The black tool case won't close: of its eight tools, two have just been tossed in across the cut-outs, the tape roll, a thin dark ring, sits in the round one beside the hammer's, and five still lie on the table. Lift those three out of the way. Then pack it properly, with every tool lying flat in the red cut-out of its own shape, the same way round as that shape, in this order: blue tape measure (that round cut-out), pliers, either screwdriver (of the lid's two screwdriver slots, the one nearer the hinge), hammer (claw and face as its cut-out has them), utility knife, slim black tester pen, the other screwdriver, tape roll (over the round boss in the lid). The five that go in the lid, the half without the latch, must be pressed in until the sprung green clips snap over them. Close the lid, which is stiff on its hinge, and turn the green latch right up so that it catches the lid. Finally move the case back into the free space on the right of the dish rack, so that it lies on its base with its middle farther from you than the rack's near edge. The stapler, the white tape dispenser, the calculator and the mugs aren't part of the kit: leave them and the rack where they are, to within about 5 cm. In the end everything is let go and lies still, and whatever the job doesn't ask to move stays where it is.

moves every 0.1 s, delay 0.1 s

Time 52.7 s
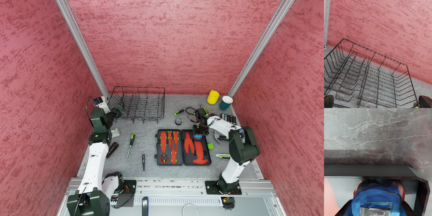C552 R566721366500599512600500498053 L434652375505519598589455504100

R501510499497500500490
R501510498496499500490
R501510498496499500490
R501510498496499500490
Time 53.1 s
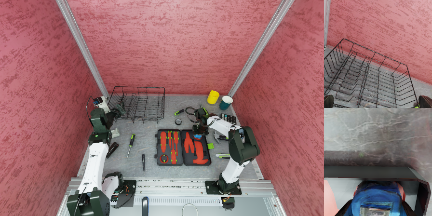C552 R566721366500599512600500498053 L434652375505519598589455504100

R501508498497500500490
R500504499
R499504499
R499504499
R499503499
R499503499498499500514
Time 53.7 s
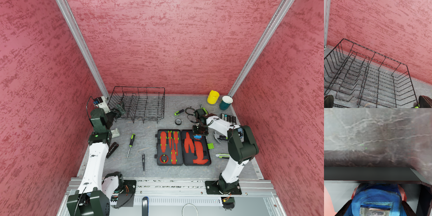C552 R566723365500599511600500498053 L434652375505519598589455504100

R499503499499499500514
R500503499499500500513
hold
hold
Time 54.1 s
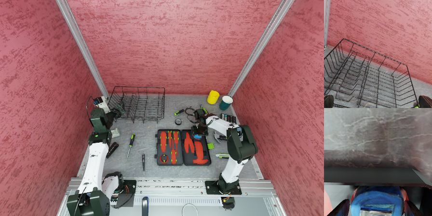C552 R566723365500600510600500499066 L434652375505519598589455504100

hold
R500487500503500501500
R501475501506500501500
R502457502506500501500
R502439503506500501500
R508444518506499501507
R514458530505499501507
R520476530502498500500
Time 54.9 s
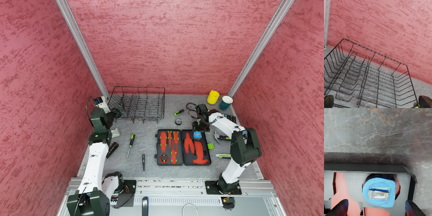C552 R567708371498598517600502500072 L434652375505519598589455504100

R521492531500497499500
R519499531499496499500
R518499535501495500500
R513495526502496500500
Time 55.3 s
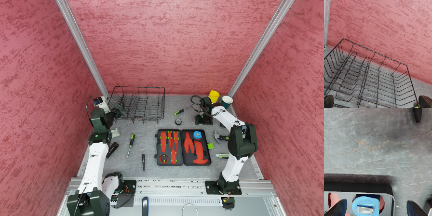C552 R573709382498599516600502501072 L434652375505519598589455504100

R514494528503496500500
R514495531503496500500
R517496540503496500500
R515497528502497500500
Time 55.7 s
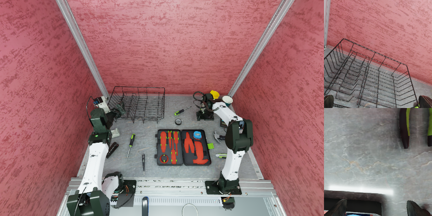C552 R578710393498598519600502504072 L434652375505519598589455504100

R515497527502497500500
R514496528502496500500
R517496538503496500500
R514496527502497500500
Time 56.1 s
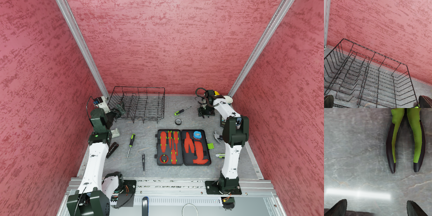C552 R582711402497598520600501506072 L434652375505519598589455504100

R514497523501497500500
R513497520500497500500
R512496525501497500500
R513497521
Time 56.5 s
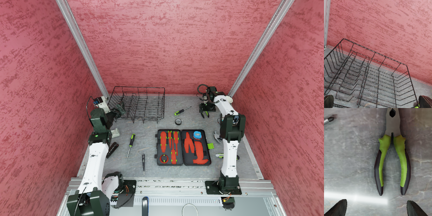C552 R586711413497597523600501509072 L434652375505519598589455504100

R511498514500498500500
R507497506
R506496504
R505495505
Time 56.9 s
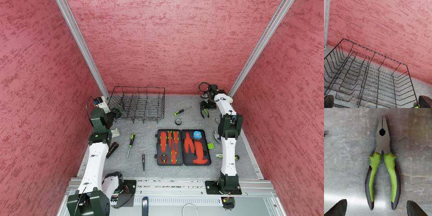C552 R589712417497597523599501511072 L434652375505519598589455504100

R506495508
R507496506500499500500
R507497505
R507497505
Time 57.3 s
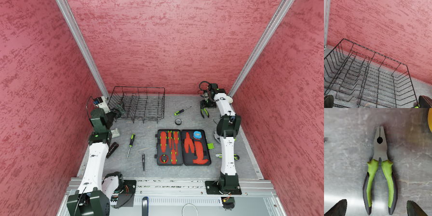C552 R589712420497597524599500511072 L434652375505519598589455504100

R506497504
R505497500
R503498495
R503497494
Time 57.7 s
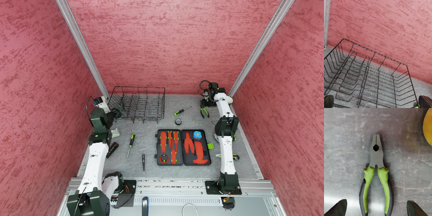C552 R590713422497597524599500512072 L434652375505519598589455504100

R503496497
R503496498
R502495500
R501497501
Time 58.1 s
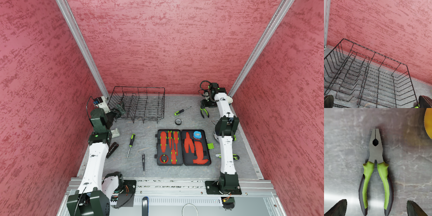C552 R591712421497597523599501512072 L434652375505519598589455504100

R499499501
hold
hold
R499498502
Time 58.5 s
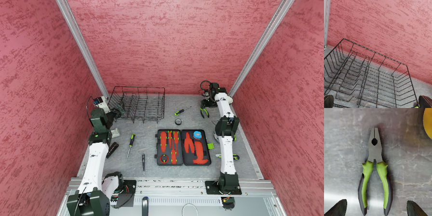C552 R591713421497597522599501512072 L434652375505519598589455504100

R499497502
R499496502
R499497501
R499497501
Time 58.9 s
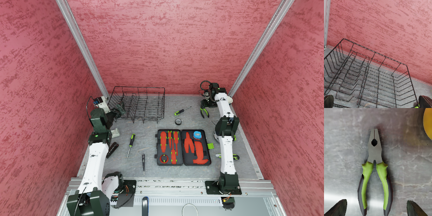C552 R591713421497597523599501512072 L434652375505519598589455504100

R499497501
R499497500
R500497500
R496506504501499500500
R493515507
R493515507
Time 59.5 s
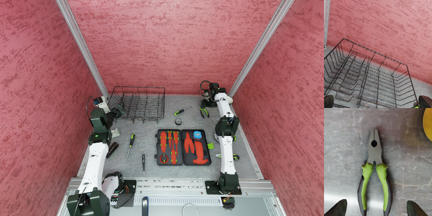C552 R591713422497597524599501512072 L434652375505519598589455504100

R495519507500499500500
R495523507
R494528507
R494530506
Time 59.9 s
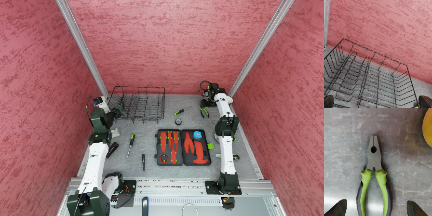C552 R591715424497597526599500512072 L434652375505519598589455504100

R494527504
R495524504
R496520504
R496520505
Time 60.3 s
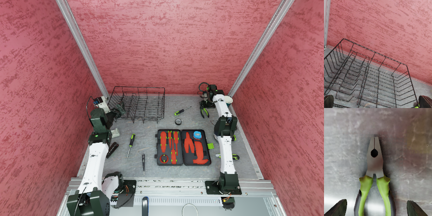C552 R591719425496597525599501512072 L434652375505519598589455504100

R496523504
R496524503
R496521501
R496518500
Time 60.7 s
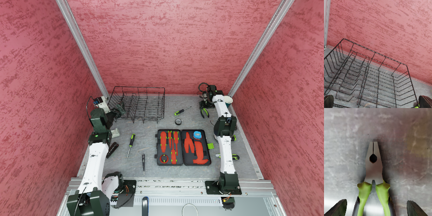C552 R591721426496596526599500512072 L434652375505519598589455504100

R496518499
R496518498
R496518498
R496517498
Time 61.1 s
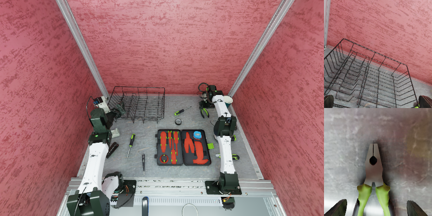C552 R590722427496596526599500513072 L434652375505519598589455504100

R498513497
R500506498
hold
R501498500
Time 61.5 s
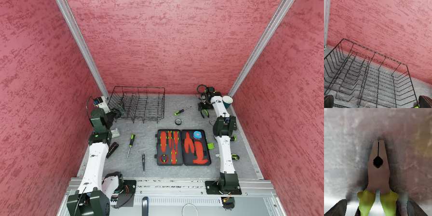C552 R589726426496597523599501513072 L434652375505519598589455504100

R501498500
R501497500
R501498500
R501498500
R501498500
R501498500
R501498500
R501498500
R501498500
R501498500
R501498500
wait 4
R500498500501499500460
R500498500501499500460
R499499499500499500460
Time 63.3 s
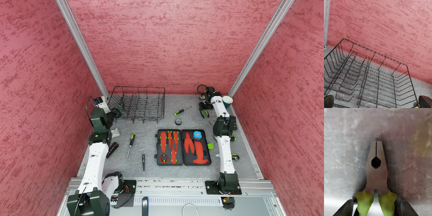C552 R589726426496597524599500513056 L434652375505519598589455504100

R499499499500499500460
R499499499500499500460
R499485494
R500471489
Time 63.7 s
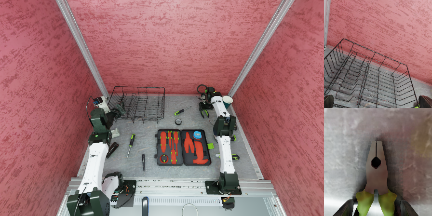C552 R589726426496597524599500513056 L434652375505519598589455504100

R499453482
R498436479
R491435475504500500490
R486442471506501500490
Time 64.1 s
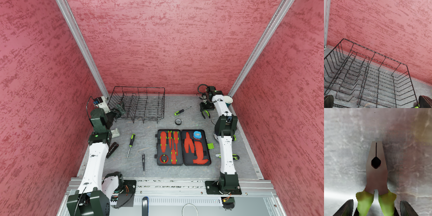C552 R589717419496598520599501513056 L434652375505519598589455504100

R482456469505502500490
R476469475507502500490
R474479479509503500490
R475485476508504500490
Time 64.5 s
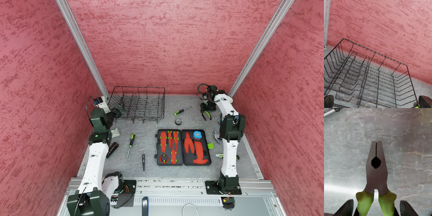C552 R582709405495599517599502513056 L434652375505519598589455504100

R483484487509504500490
R483480491511504500490
R483481489512505500490
R479483479510505500490
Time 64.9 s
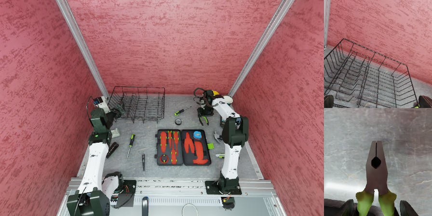C552 R577710396495598517599503511056 L434652375505519598589455504100

R481482486509504500490
R481482488510504500490
R481484486510505500490
R480487476509505500490
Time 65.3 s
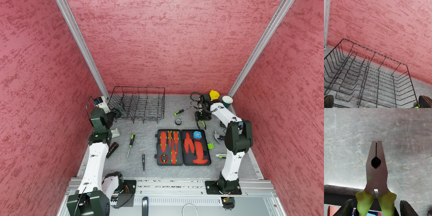C552 R570709385496598519600502509056 L434652375505519598589455504100

R483486484508505500490
R482485486509505501490
R482486485509506501490
R479488476508506500490
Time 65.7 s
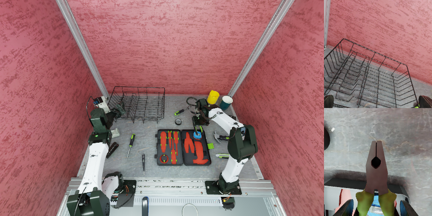C552 R563708376496598521600502507056 L434652375505519598589455504100

R482487482508505501490
R482487484509505501490
R483488483509506501490
R480490476508506501490
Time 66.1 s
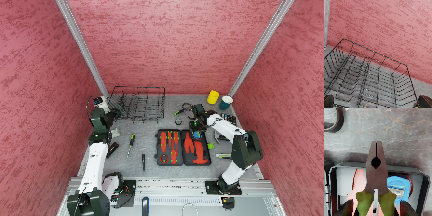C552 R557708366496597522600502505056 L434652375505519598589455504100

R482489483508505501490
R486497488508506502490
R490504493508507502490
R490509493507506501490
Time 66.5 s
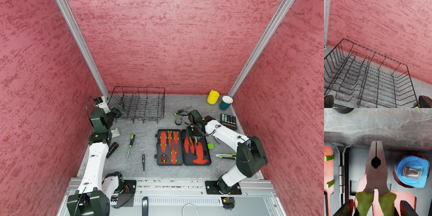C552 R552709357496597524600503503056 L434652375505519598589455504100

R488506495507504501490
R489500502509504502490
R493499507509504502490
R496499510509504502490
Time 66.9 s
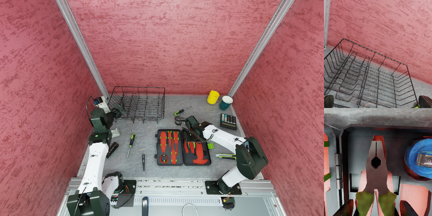C552 R549714352497597523600503502056 L434652375505519598589455504100

R497499512508503501490
R497500511508502501490
R496500511507502501490
R497502510506501501490
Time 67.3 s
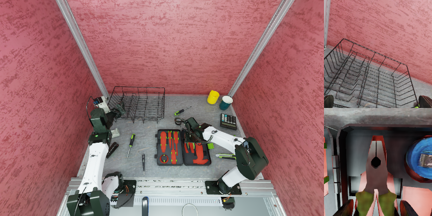C552 R549716352496597525600504500056 L434652375505519598589455504100

R497502509506501500490
R497501509506501500490
R497499509505501500490
R497498509505501500490
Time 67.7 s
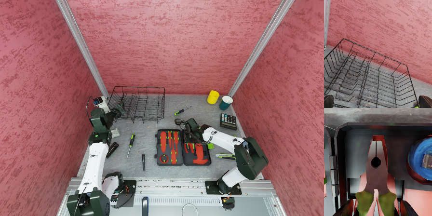C552 R549717352496596526600504500056 L434652375505519598589455504100

R498497509505501500490
R498497509505501500490
R498498508504501499490
R499498507504501499490
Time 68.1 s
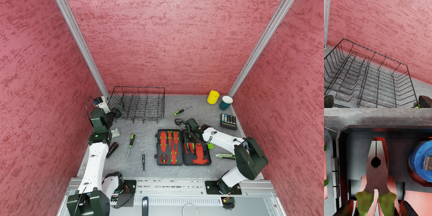C552 R549717353495596528600505500056 L434652375505519598589455504100

R499498505
R499499504
R500500502
hold
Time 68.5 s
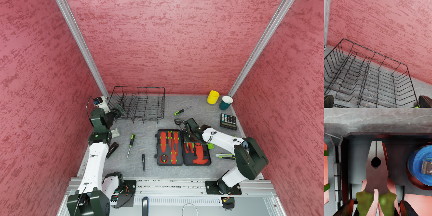C552 R549717354496595531600504500056 L434652375505519598589455504100

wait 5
R499504500498500500490
R499508500
R499510500497500499490
R498507500
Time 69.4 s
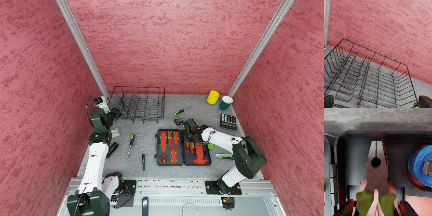C552 R549719354498596529600503500056 L434652375505519598589455504100

R498506500498501500490
R498506501
R498507501498501500490
R498505501
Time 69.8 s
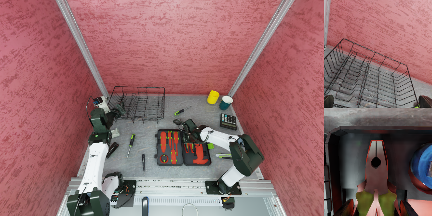C552 R549721354499596527600501499056 L434652375505519598589455504100

R498502500
R498499501
R498498501
R498498501
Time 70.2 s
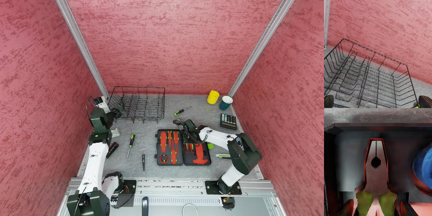C552 R549723354500596526600501498056 L434652375505519598589455504100

R498498501
R498498501
R498498501
R498498501
R498498501
R499499500
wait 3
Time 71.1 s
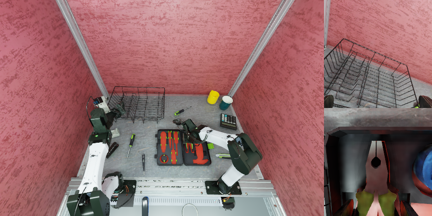C552 R548722354499596526600502498056 L434652375505519598589455504100

R501503498499500499490
R501506497498500498490
R502506497
R502507498
R501508498
R502510498498500498490
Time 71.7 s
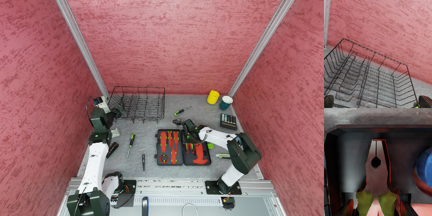C552 R548723354499597526600501498056 L434652375505519598589455504100

R502512498497500498490
R501512498497500498490
R502511498
R502511498
R501511498
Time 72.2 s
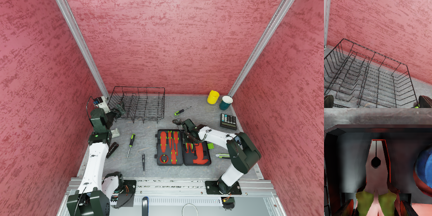C552 R548723354500597525600501498056 L434652375505519598589455504100

R502511498
R501511498
R501511498
R502511498
R501501499500500500490
R500491499502500501490
R500483500504499503490
R500476500506499504490
R500477500506499504490
R501485499504499502490
R502495497
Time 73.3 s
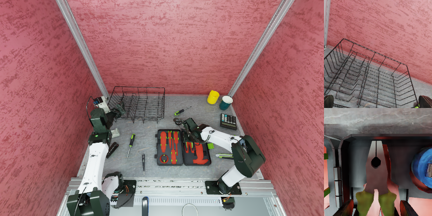C552 R548717355496595530600505498056 L434652375505519598589455504100

R503499496
R503499496
R503499497
R503499497
R502499497
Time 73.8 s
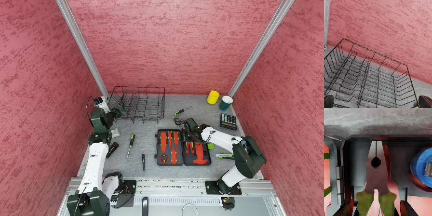C552 R548717355496595530600505498056 L434652375505519598589455504100

R502500498
hold
hold
hold
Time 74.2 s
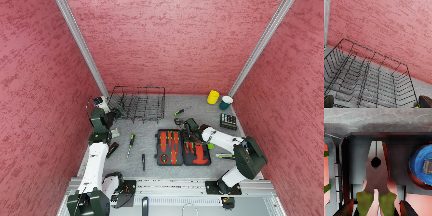C552 R548717354496595530600504499056 L434652375505519598589455504100

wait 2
R500504500499501499490
R500508500
R500510500498500498490
R500512500
R500514501497501498490
R500517501497501497490
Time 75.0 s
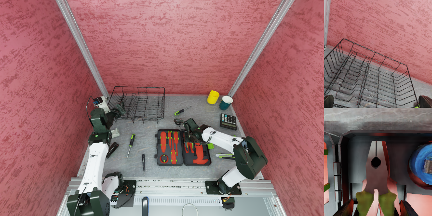C552 R548718354497596529600504499056 L434652375505519598589455504100

R500518501497501497490
R500515501498501498490
R500511501
R501509501
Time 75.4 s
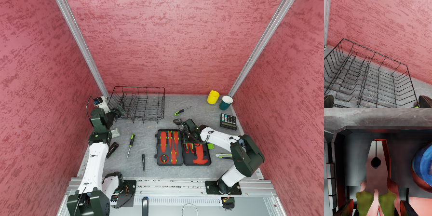C552 R548720354498596527600503500056 L434652375505519598589455504100

R501508501
R501508501
R501508501
R501507501
R501505501
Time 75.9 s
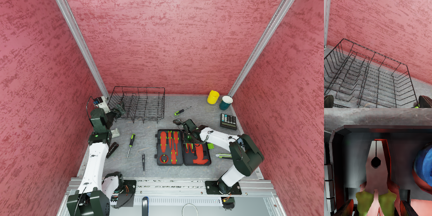C552 R548722354498596527600502500056 L434652375505519598589455504100

R501502501
hold
hold
hold
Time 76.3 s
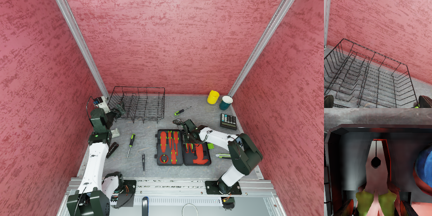C552 R548722354499596527600501499056 L434652375505519598589455504100

hold
R501503499498500499490
R501506498
R501505498
R500504499498500499490
R500505500
R500506500
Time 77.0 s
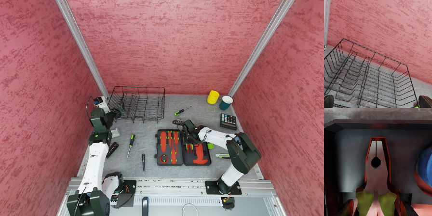C552 R549725354500597525600500499056 L434652375505519598589455504100

R500505500
R500503500
R500503500
R500503500
R500503500
R500503500
R500503500
R500503500
R500503500
R500503500499500500514 L502508498496501501460
